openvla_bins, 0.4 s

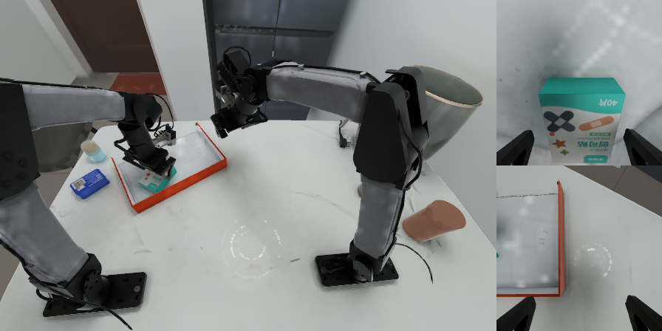R -52 -118 615, -33 22 92, 82 -41 40, 91. L -293 16 625, -5 61 79, 91 35 -21, 90. Camera 568, 4 -60 -80

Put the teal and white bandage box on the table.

90 137 150 126 125 120 255 127 136 134 125 127 129 251
